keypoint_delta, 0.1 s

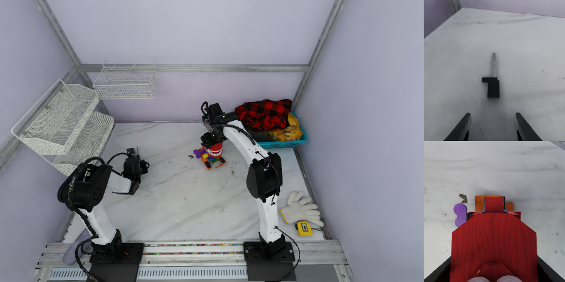R 8 708 553, -20 92 33, 85 -1 53, 80. L -397 849 518, -29 51 81, 95 3 32, 47. Camera 883, 0 79 62, 100 -1 0

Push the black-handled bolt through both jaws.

R500500500536500522464500478 L497504505507499501498500500
